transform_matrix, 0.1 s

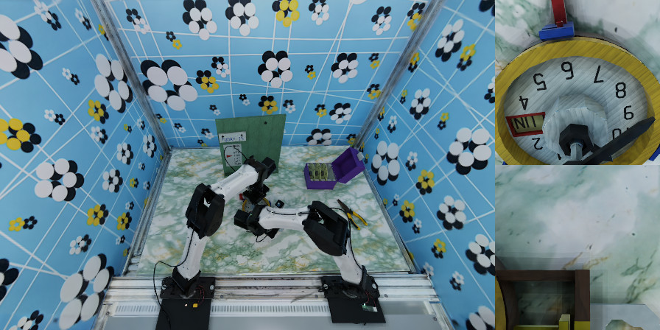R 250 -34 25, 46 -39 -80, -65 -76 0, 15. L 325 40 85, 1 -1 -100, 67 -75 1, 16. Camera -129 66 893, 64 1 -77, 0 -100 -2
right matrix: 0.607 -0.651 0.456 0.250 -0.523 -0.759 -0.386 -0.034 0.598 -0.004 -0.802 0.025; gripper: 0.015
left matrix: 0.746 0.666 0.008 0.325 0.666 -0.746 -0.012 0.040 -0.002 0.014 -1.000 0.085; gripper: 0.016

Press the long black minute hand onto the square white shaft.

right matrix: 0.608 -0.660 0.441 0.247 -0.536 -0.751 -0.385 -0.034 0.585 -0.002 -0.811 0.024; gripper: 0.000
left matrix: 0.745 0.667 0.006 0.325 0.667 -0.745 -0.012 0.039 -0.003 0.013 -1.000 0.082; gripper: 0.000
